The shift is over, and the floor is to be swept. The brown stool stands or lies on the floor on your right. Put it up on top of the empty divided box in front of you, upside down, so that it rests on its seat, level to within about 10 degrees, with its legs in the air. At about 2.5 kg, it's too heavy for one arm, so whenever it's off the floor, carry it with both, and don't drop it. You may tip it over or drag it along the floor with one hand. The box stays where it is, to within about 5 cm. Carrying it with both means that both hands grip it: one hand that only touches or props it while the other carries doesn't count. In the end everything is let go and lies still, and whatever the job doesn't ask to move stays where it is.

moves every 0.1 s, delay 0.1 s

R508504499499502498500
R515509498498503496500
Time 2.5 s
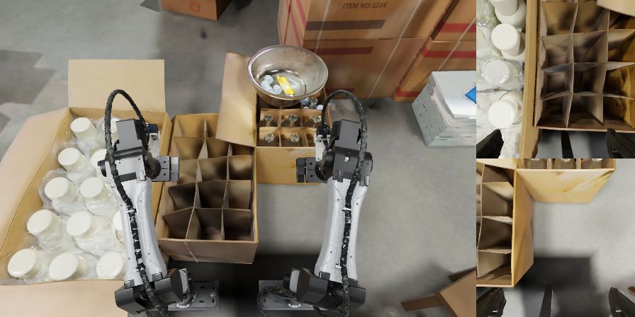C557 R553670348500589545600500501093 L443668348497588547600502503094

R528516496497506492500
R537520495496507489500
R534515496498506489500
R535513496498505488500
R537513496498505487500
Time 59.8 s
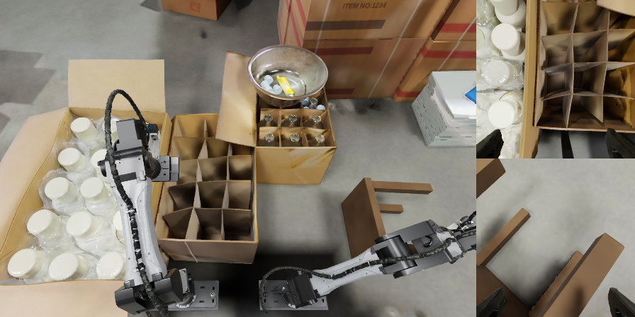C557 R678746324549579537558502419092 L443668348497588547600502503094

R498523488498532512500
R496523487498532512500
R494523486498531512500
R495522487498530511500
R493523488497530510500
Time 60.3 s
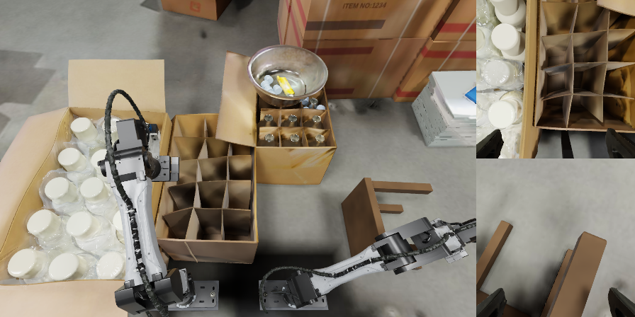C557 R684748323555581523535502406092 L443668348497588547600502503094

R492523488497531510500
R491522489497529509500
R490521489498528508500
R489520488498527508500
R489518488498523508500
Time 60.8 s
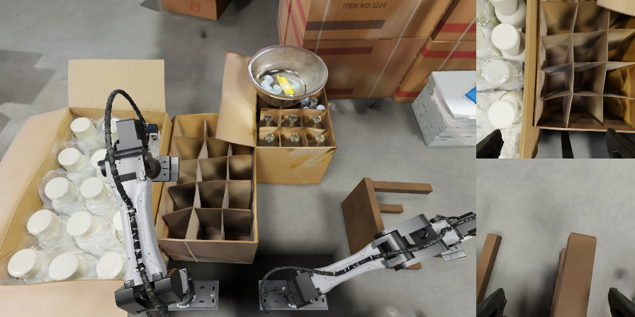C557 R686751323557582510516501401092 L443668348497588547600502503094

R488517489498519507500
R485516490498516507500
R485516491498514507500
R485516492498513507500
R485516493498512507500
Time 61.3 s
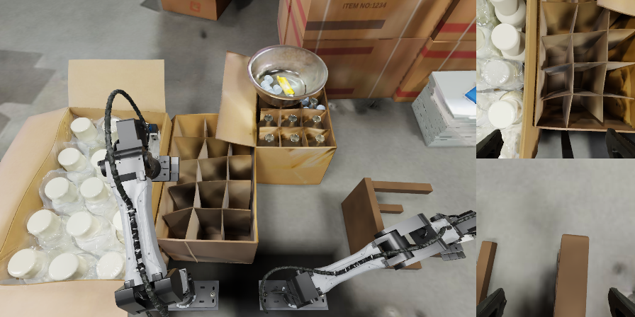C557 R687751322557582505508501400092 L443668348497588547600502503094

R485516493498512507500
R485516493499512507500
R485516493499512507500
R485516493499511507500
R485516493499511507500
R485516494499511507500
R485516494499511507500
R485516493499511507500
R485516493499511507500
R485516494499511507500
R485516494499511507500
R485516493499511507500
R485516493499511507500
R485516494499511507500
R485516494499511507500
R485516493498511507500
R485516493499511507500
R485516493499511507500
R485516493499511507500
R489528488498515509500
R492538483498518511500
R492536484498517510500
R493536483498515510477
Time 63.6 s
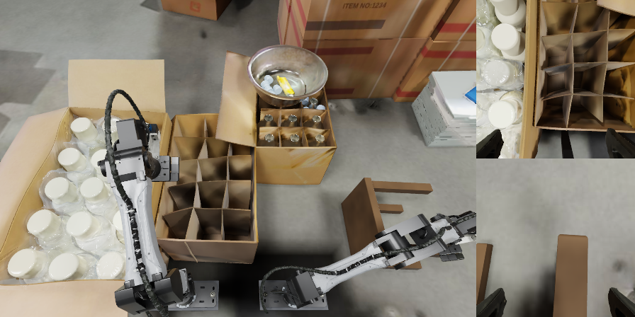C557 R688755321555584502503500400092 L443668348497588547600502503094

R495529485499514508477
R501525486499513505488
R498524484499513505500
R496523483499513506500
R496521483499512505500
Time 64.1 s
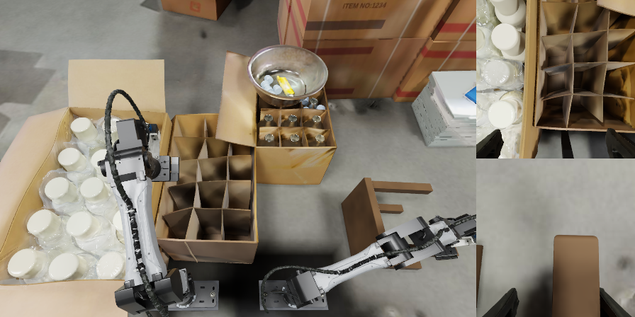C557 R690764320552586499500499400070 L443668348497588547600502503094

R496518484499512505500
R496517485499511505500
R496517486499511504500
R495517486499511504500
R493517486499511505500
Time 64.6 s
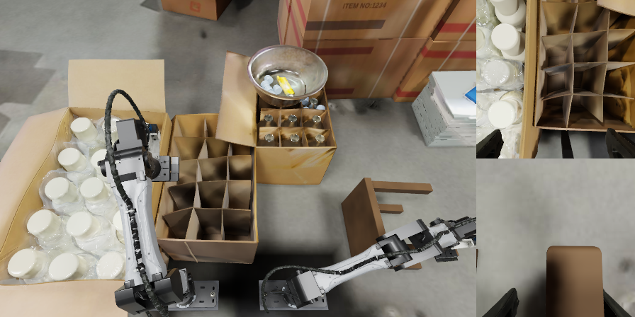C557 R692767320551586498498499400070 L443668348497588547600502503094

R494514486499511504460
R493511486499511504460
R492509487500511504460
R491509494501509504466
R491509494501509504466
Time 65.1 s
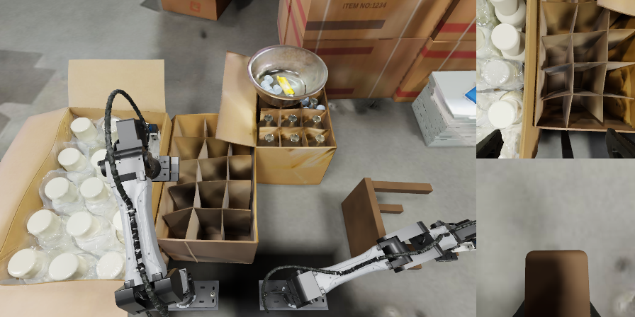C557 R693769317551586496496498400035 L443668348497588547600502503094

R491509494501509504466
R491509494501509504490
R491509495501509504490
R491509495501509504490
R491509494501509504490
R492509494501509504490
R492509494501509504490
R492509494501509504490
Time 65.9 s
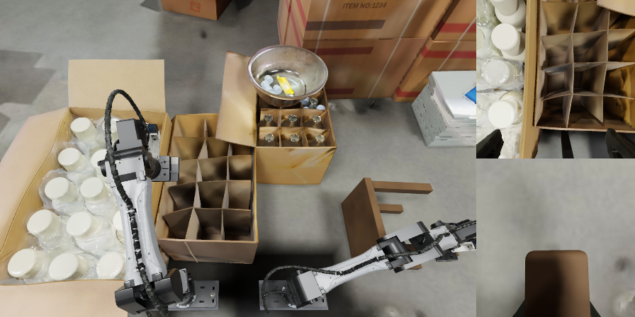C557 R693769317550586496496498400035 L443668348497588547600502503094

R492509494501509503490
R492509494501509503490
R492509494501509503490
R492509494501509503490
R492509494501509503490
R492509494501509503490
R492509494501509503490
R492508494501508503490
R492508494501508503490
R492508494501508503490
R492508494501508503490
R492508494501508503490
R492508494501508503490
R493507494501508502490
R489501495501508503490
R484495496501507503490
R478484499501505503490
R473474502501503503490
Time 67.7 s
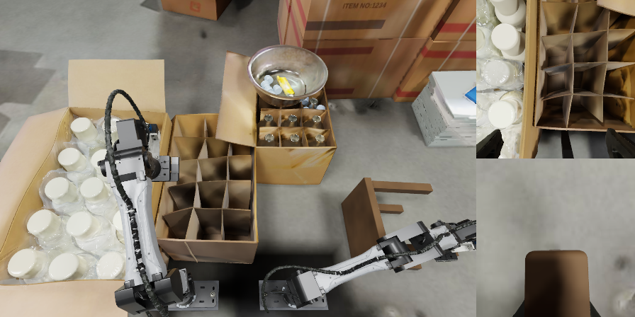C557 R692769316550586495494498400035 L443668348497588547600502503094

R469459509502497502490
R467443517502491501490
R464429525502485499490
R479432530502482497490
R478427534502479496490
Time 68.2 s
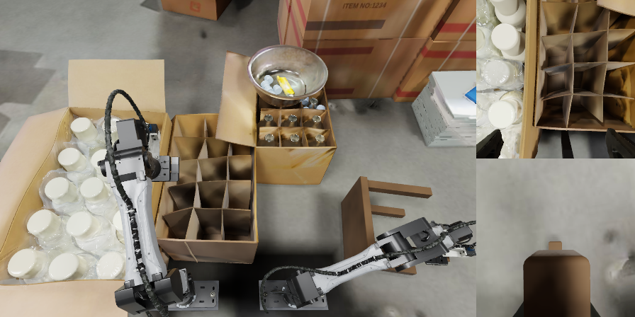C557 R678764312545589491484498401035 L443668348497588547600502503094

R476431532502479495490
R482437530502479494490
R478437529501480495490
R480441526501480495490
R473440526501480495490
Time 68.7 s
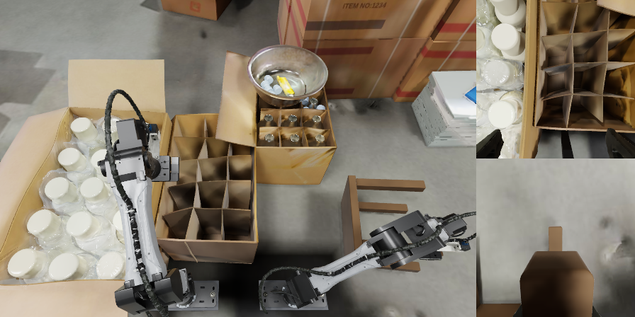C557 R668755314544590492485499401035 L443668348497588547600502503094

R466440526502480496490
R467443525502481496490
R465447523502481496490
R464450522502481496490
R466453521502481496490
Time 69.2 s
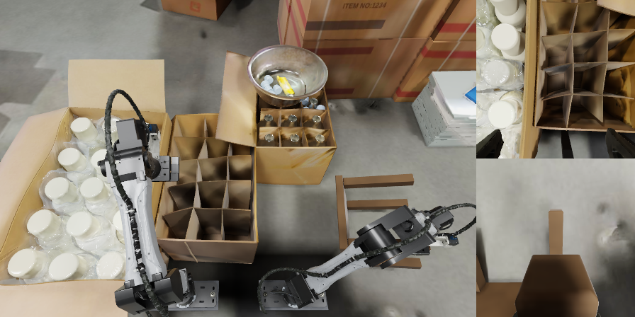C557 R653747316543590493486499401035 L443668348497588547600502503094

R464457519502481496490
R463460518502482496490
R464463517503482496490
R463467516503482498490
R463471516503482498490
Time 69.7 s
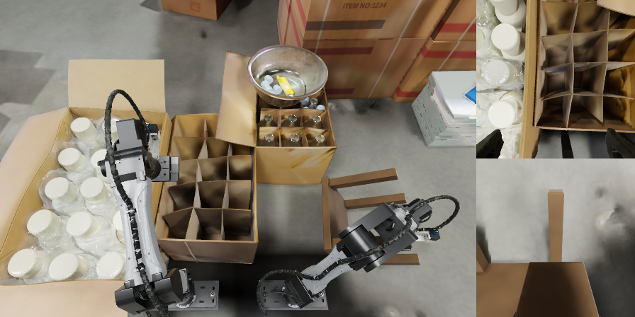C557 R636742319543590494487499401035 L443668348497588547600502503094

R464473516503483498490
R462478515503483499490
R461481515504484499490
R463484515504485500490
R462488514504485500490
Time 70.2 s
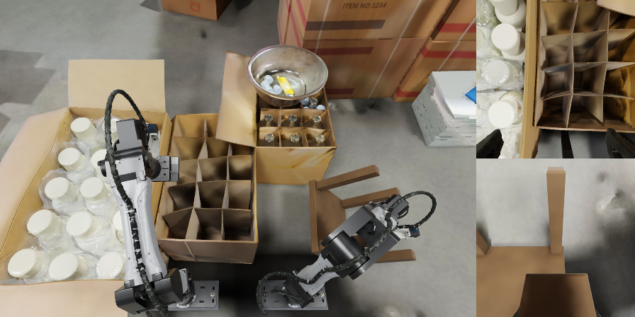C557 R620741320543590495490500401035 L443668348497588547600502503094

R461493514504486501490
R462495514504486502490
R460500513505487503490
R459504514505487504490
R464505513505488505490
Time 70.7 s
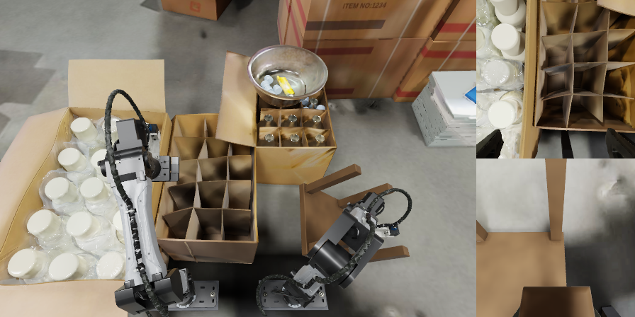C557 R606742321543590496492500400035 L443668348497588547600502503094

R462510513505489506490
R460514513505488507490
R467512512505489507490
R466516511505489509490
R466519512505489509490
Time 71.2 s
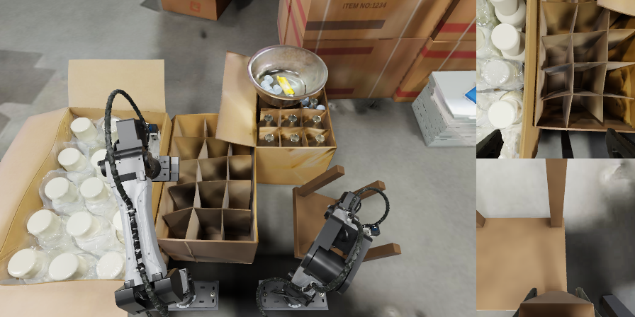C557 R593745322542591497493500400035 L443668348497588547600502503094

R463523512505489509490
R463525511505489509490
R469524510505490508490
R500500500500500500490
R500500500500500500490
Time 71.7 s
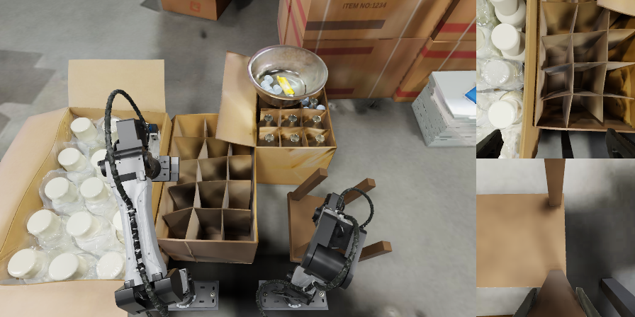C557 R581753322534594497495499400035 L443668348497588547600502503094

R512490503501501497490
R514487505502501495490
R515486505502501495490
R515486505502500495490
R510491506502500495490
R506495507502500495490
R502499507502499494490
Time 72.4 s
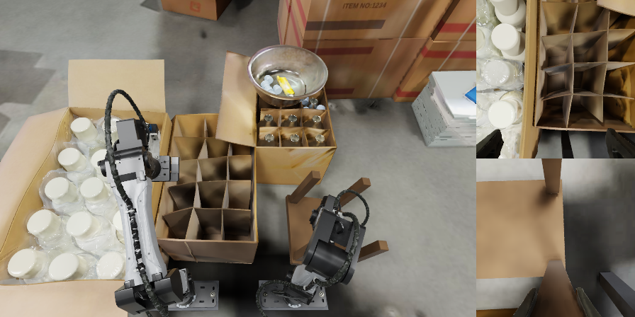C557 R578755321530595496495497400035 L443668348497588547600502503094

R500502508502498494490
R501504508502497493490
R503504509503496493490
R503505510503495493490
R503507510503494493490
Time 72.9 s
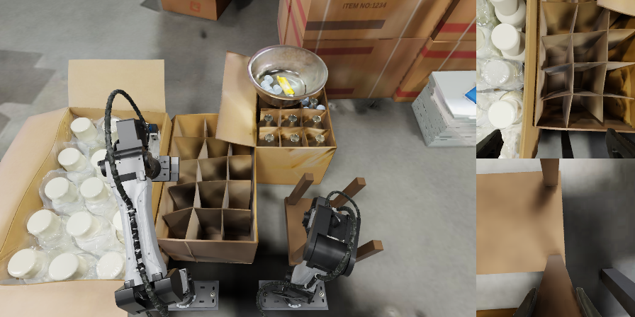C557 R573759320531595495494497400035 L443668348497588547600502503094

R502507511504494493490
R502507512504494494490
R502507514504494494490
R502506514504494495490
R505503515505494495490
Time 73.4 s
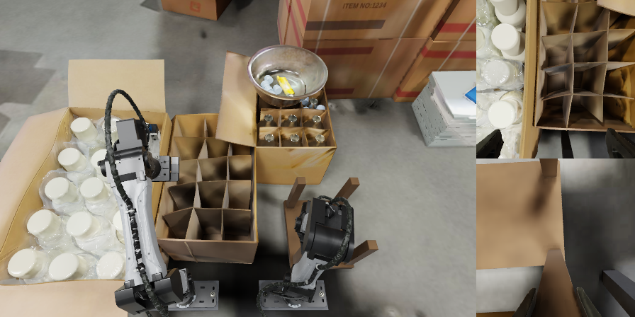C557 R569765319534594496496497400036 L443668348497588547600502503094

R505501514505495496490
R504502513504495497490
R502504513504495497490
R501505513505495498490
R501503509504497499490
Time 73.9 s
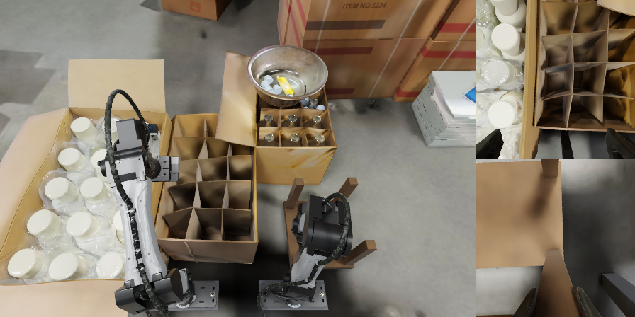C557 R569766319537593496498496400035 L443668348497588547600502503094

R500499507504498499490
R500500507504498500490
R500500506503498500490
R501500506503498500490
R500500506503498500490
R500500506503498500490
R500500506503498500490
R501500506503498500490
R501500506503498500490
R501498509503495500540
R501496512503492500540
R500495512503492500540 L502501501500501500500
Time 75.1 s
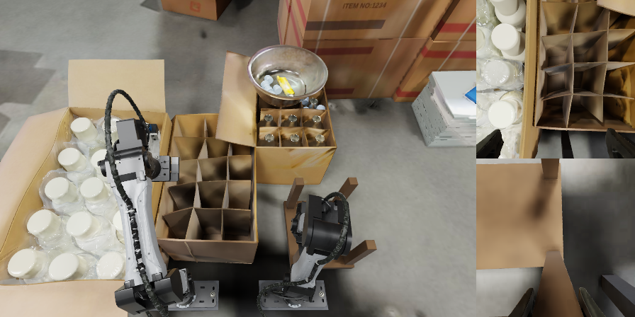C557 R569766319538592495498496400056 L443668348497588547600502503094

R500494513503491500521 L504503502499502499500
R500492514503491500516 L509506504498503499500
R499491514503492500507 L514509506497505498500
R498488515503492500500 L524517510495510496500
R498484517504492500500 L531523513493512495500
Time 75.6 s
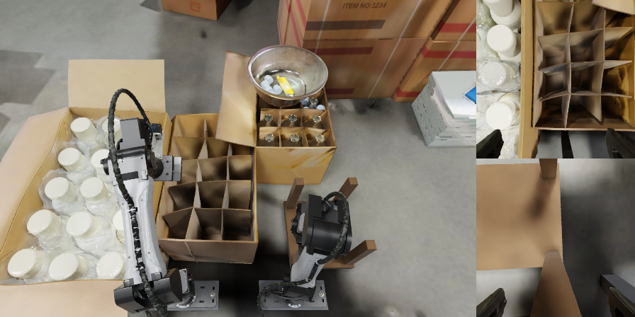C557 R568766319538592495497495400092 L446669349499589546600501499094

R498484518504492500500 L529522512494511495500
R498483516504493499500 L531522513495513495500
R498483514503493499500 L533521513495513495500
R499482513502494499500 L537522515495515495500
R501482514502494499500 L540525516494517496500
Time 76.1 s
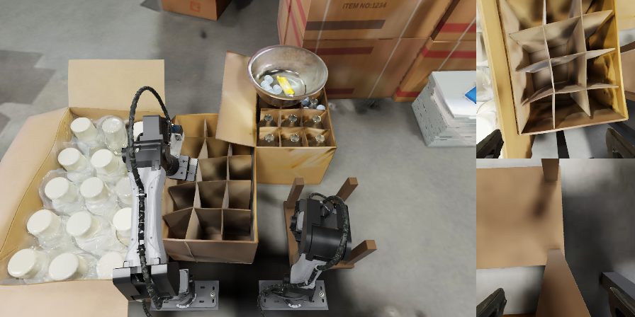C557 R568762320539592495496496400092 L457677353511592538599495484094

R501482513502494499500 L540526515495517496500
R501483512502494499500 L539525514495517496500
R503483511503495499500 L540524513496518496500
R506483511503495498500 L540524513496518496500
R507483511503495498500 L540525513497518496500
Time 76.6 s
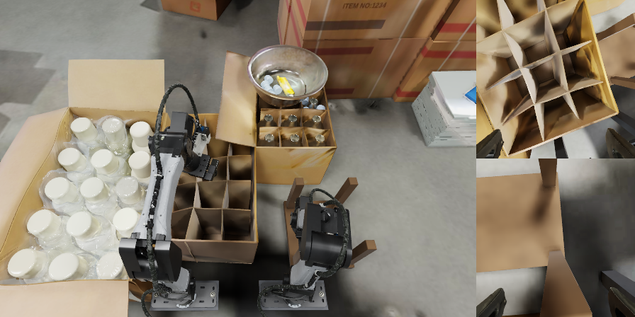C557 R568758321540591494493496400092 L472686359521594528593490464094

R510483511503496497500 L541526513497518497500
R514483511503497497500 L541526513498519497500
R516483510503498496500 L541526512498519497500
R519484510503497496500 L540525513499519496500
R520485510503497495500 L540524514500519496500
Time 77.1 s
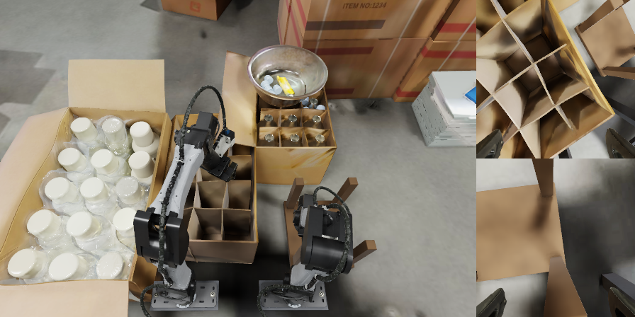C557 R572755320543590492488497401092 L487696364528594518582486445094

R522485510502496495500 L541523515501519495500
R517486512502494496500 L531513511502514496500
R519487512502493496500 L531512512503514495500
R521488511502493496500 L533513513503515495500
R525488510502493495500 L540519515503517495500
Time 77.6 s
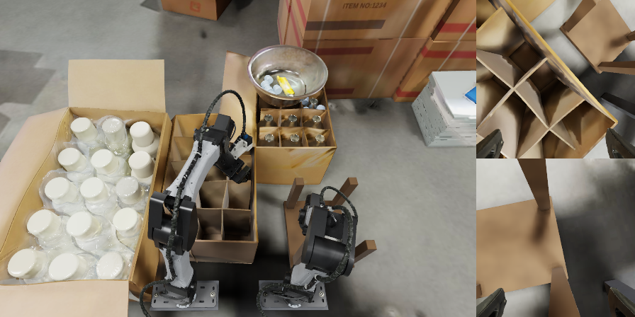C557 R578754319547588489481497402092 L499705368533594511570484430094

R521488513503492496500 L532518511502514496500
R521489515503491495500 L532519509502514495500
R523489515502490495500 L533517511503515494500
R527489515502490494500 L539521514504517494500
R523490515502490495500 L533518510503514494500
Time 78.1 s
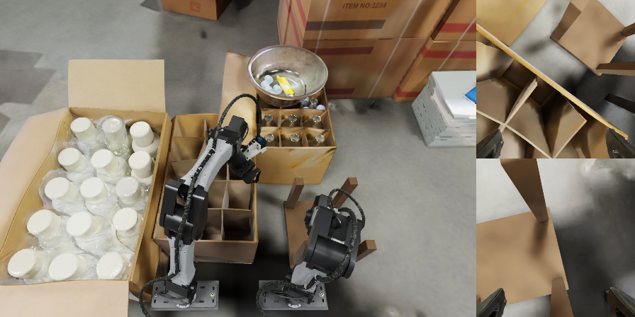C557 R584753318550586487478498402092 L510713372538592508557483419094

R524491515502489495500 L533520509503514494500
R525491516502488495500 L534520510504514493500
R528491515501487494500 L539524513505516493500
R523491515501487495500 L533521508503514494500
R523490515501486495500 L533521508503514493500
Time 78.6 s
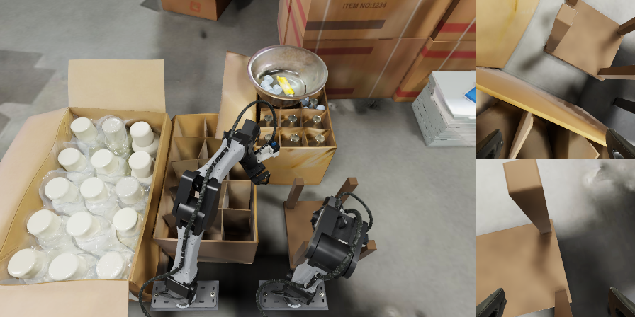C557 R591752318553584488479499402092 L521723376542590504542485411094

R525489514501486494500 L534521509504513492500
R528489513500486494500 L539524512506514491500
R522490513500487494500 L533521507504512493500
R523490513500486494500 L533523506504513493500
R525488514500486494500 L534523508505513492500
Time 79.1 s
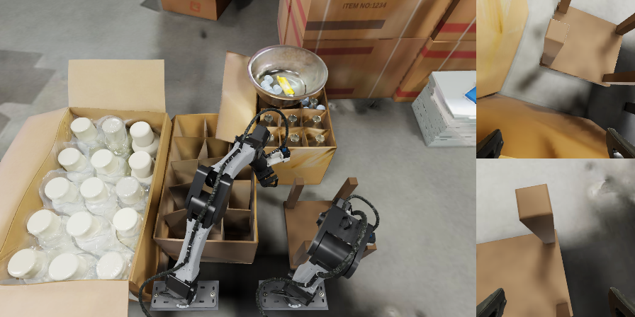C557 R597752318557582490483500401092 L532732379548588502529487405094

R529488512500486493500 L538527511506513490500
R523489513500487494500 L531523506504511492500
R524488516501486494500 L531525505504511492500
R525487516501486494500 L530522506505510491500
R526487515501486494500 L531521508506510491500
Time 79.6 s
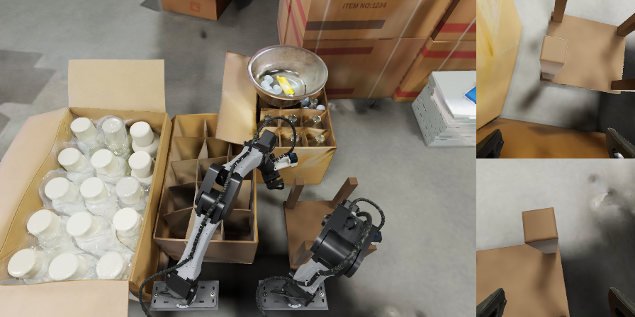C557 R604751318560579491487499401092 L541742383553585501517491402094

R525487517501486494500 L528522505504509492500
R520487520502486495500 L522516503503508493500
R519487521503487495500 L519512502502507494500
R519486520503487495500 L517510501502506494500
R519486519503488495500 L517510501502506494500
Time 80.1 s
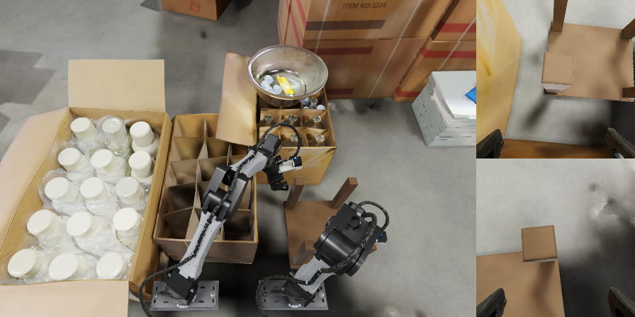C557 R608751317562578492490497401092 L548749385558582502509496401094

R518486519503488495500 L515512499501506495500
R518487520503488495500 L514512498501505495500
R517487520504489496500 L514512498501505496500
R517487519504489496500 L513511498501505496500
R517486519504489496500 L513512497500505496500
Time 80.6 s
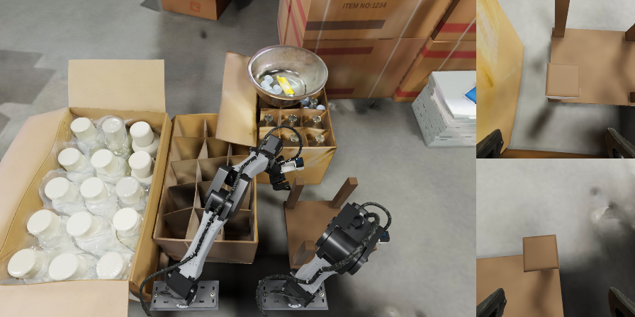C557 R611752317563577492492497400092 L551751387560580503506499400094

R515486519503489495500 L510510496499504496500
R513486519503489496500 L508507497499504497500
R512486519503489496500 L507504497499503497500
R512486519503489496500 L507505496499503497500
R512486518503489496500 L506506495498503498500
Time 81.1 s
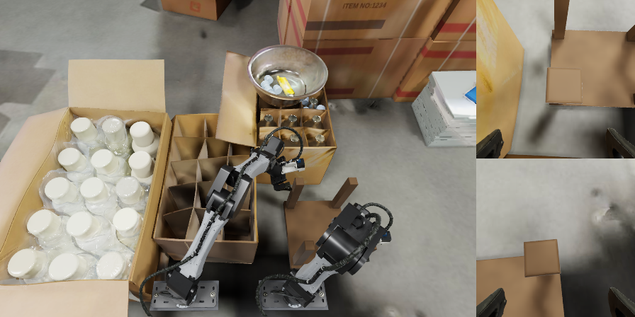C557 R612751317564577493492497400092 L553753387561579503505500400094

R512486518503490496500 L506506495498503498500
R512486519503490496500 L506506495498503498500
R512486518503490496500 L505506495498503498500
R512487518503490496500 L505507494498503498500
R511487517503490496500 L505507494498503498500
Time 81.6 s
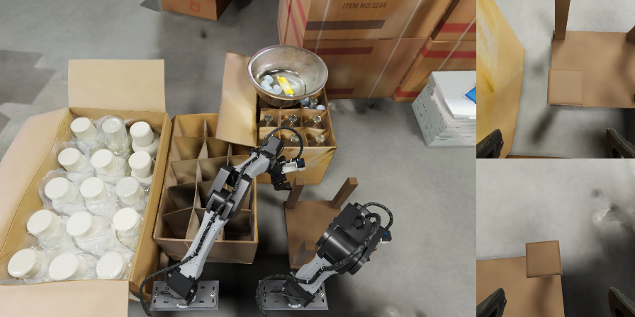C557 R612751317564577493492498400092 L553752387562579503505500400094

R511487517503490496500 L505507494498503498500
R511487517503490496500 L505507494498503498500
R511487517503490496500 L505507494498503498500
R511487517503490496500 L505506495498502499500
R510488516502491496500 L503505496
R508488513502492496500 L502501499
R506490509501494497500 L502498501
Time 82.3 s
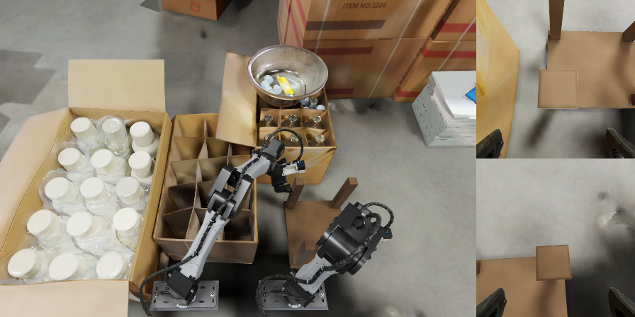C557 R613750320565576498496500400092 L554755385562578500503498400094

R504492506500495498500 L501497501
R503493504499496498500 L501497502
R503493504499496498500 L501498501
R503493503499496498500 L501498501
R503493503500496498500
R503493504500497498500
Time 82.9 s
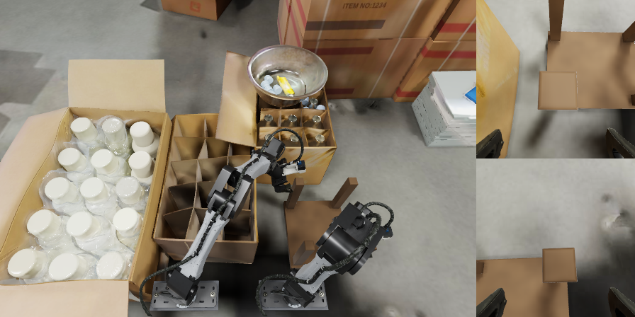C557 R614750321565576499498501400092 L554754386563578500503498400094

R503493503500497498500
R503493503499497498500
R503493503499497498500
R503493503499497498500
R503493503499497498500
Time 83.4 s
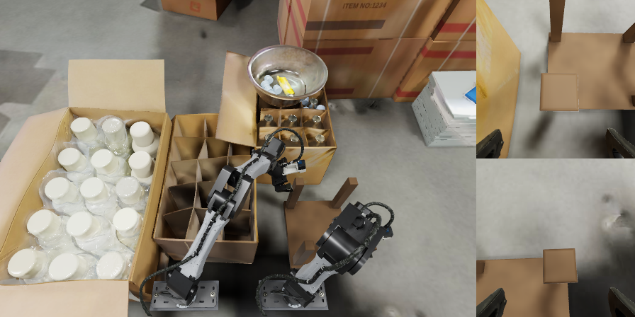C557 R614750321565576500498501400092 L554754386563578501503499400094

R503493503499497498500
R503493503500497498500
R502495502
R501498501
hold
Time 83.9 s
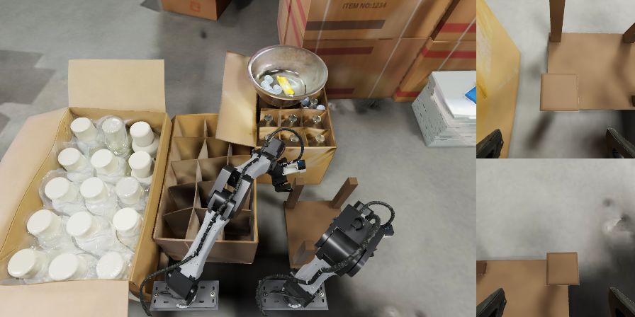C557 R615748322567575501501501400092 L554754386563578501503499400094

hold
hold
R504514499499499502500 L509507499500501500500
R508527497499499504500 L519515499
R514540497498499505478 L527524498500501499477
R517544498498499505478 L530529496499500500477
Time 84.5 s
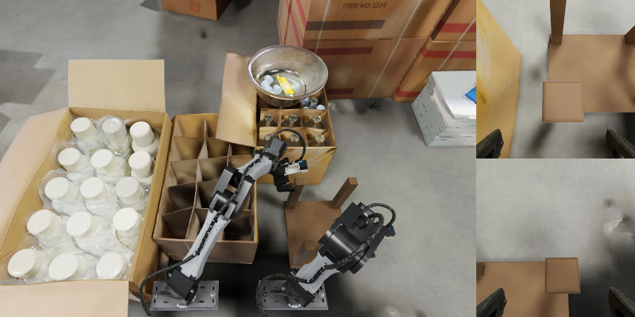C557 R616752321565576500501500400088 L558756386563577500501500400088

R520537502500498502487 L526527498499499500487
R522529505502498499500 L522522502
R515518505502498499460 L512511505501497500460
R508510504501498499460 L504503507501497500460
R502504504501498500460 L500498507502497500460
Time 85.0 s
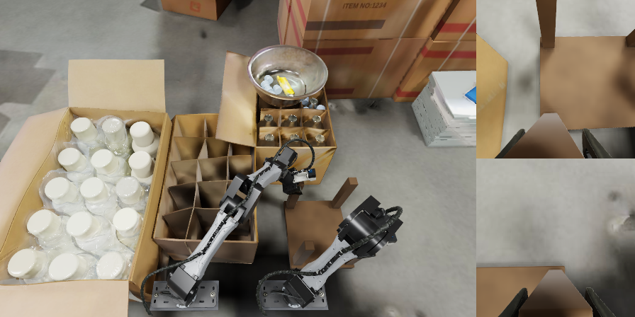C557 R623764320563578499500499400043 L567767384563577498499498400044

R501504503501498500466 L500498502500498500465
R501504503501498500466 L500498502500498500466
R501504503500498500466 L500498502500498500466
R511484509503499492490 L503485506502499497490
R521464515505500485490 L507471510504500493490
R520465514505500485490 L508466511505500492490
R520466513505501485490 L509463512505500491490
R520466513505501485490 L511460512506501491490
R521466513505501485490 L512457512506501490490
R520466513505501485490 L513454513507501489490
R521466513505501485490 L513452513507501489490
R521466513505501485490 L514449514508502488490
R521466513505501485490 L515447514508502487490
R520466513505501485490 L515447514508502487490
R520466513505501485490 L516447514508502487490
R521467512505501486490 L516447513508502488490
